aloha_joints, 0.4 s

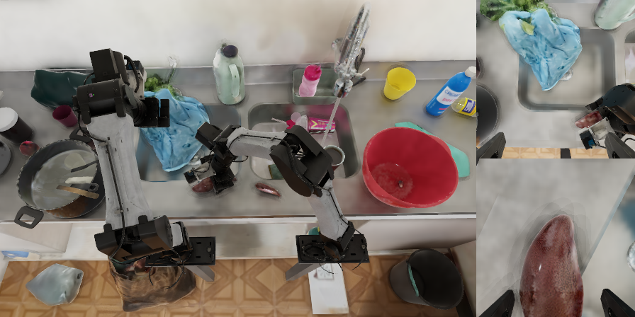R joints 51 122 85 -43 -19 -65, 227 140 154, -17 33 -93, 89 45 0, 81. L joints 13 77 99 -83 6 11, 280 278 457, 50 1 -87, 0 -100 -1, 95. Camera -152 44 1037, 47 1 -89, -2 -100 -2
[0.231, 1.338, 1.721, -1.443, 0.106, 0.200, 1.00, 0.890, 2.137, 1.480, -0.753, -0.338, -1.126, 0.86]

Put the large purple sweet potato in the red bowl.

[0.231, 1.338, 1.721, -1.443, 0.106, 0.200, 1.00, 0.891, 2.137, 1.466, -0.753, -0.338, -1.127, 0.85]
